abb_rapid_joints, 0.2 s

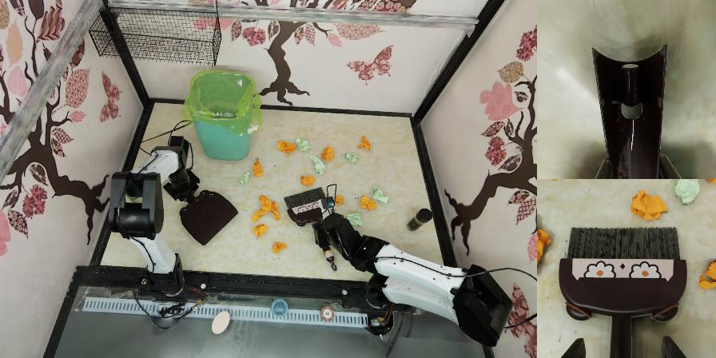R joints 51 54 16 -8 21 21, 209 -143 67, 69 28 -67, 37 -93 -1, 55. L joints 2 99 61 -51 1 -46, 294 315 36, 1 0 -100, 75 -67 1, 30. Camera -177 28 983, 51 1 -86, 5 -100 2
T_ROB_R: MoveAbsJ [51.0,54.1,16.2,-7.8,21.2,20.8], vmax, fine, tool0;
T_ROB_R: g_MoveTo 55.2;
T_ROB_L: MoveAbsJ [2.0,98.9,60.7,-50.6,0.8,-46.2], vmax, fine, tool0;
T_ROB_L: g_MoveTo 29.8;

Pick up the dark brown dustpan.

T_ROB_R: g_MoveTo 55.0;
T_ROB_L: MoveAbsJ [5.2,93.1,55.1,-52.0,1.2,-66.3], vmax, fine, tool0;
T_ROB_L: g_MoveTo 0.0;
